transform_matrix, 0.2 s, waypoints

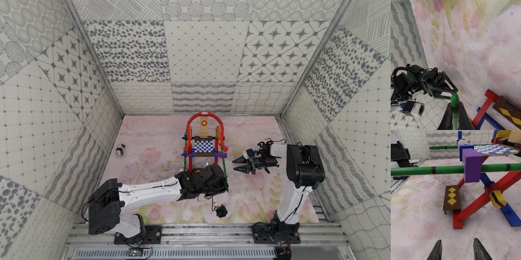R 296 -159 90, -1 97 -23, 100 0 -4, 38. L 159 -79 162, 26 -68 -69, -1 71 -71, 8. Camera -118 57 881, 64 -1 -77, 0 -100 0
right matrix: 0.036 0.999 -0.011 0.296 0.230 0.002 0.973 -0.159 0.972 -0.038 -0.230 0.090; gripper: 0.038
left matrix: -0.966 -0.013 0.257 0.159 -0.191 0.708 -0.680 -0.079 -0.173 -0.706 -0.687 0.162; gripper: 0.008

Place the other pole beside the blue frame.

right matrix: 0.033 0.999 -0.015 0.295 0.228 0.007 0.974 -0.158 0.973 -0.036 -0.227 0.090; gripper: 0.039
left matrix: -0.967 -0.006 0.253 0.172 -0.184 0.704 -0.686 -0.080 -0.174 -0.710 -0.682 0.161; gripper: 0.000
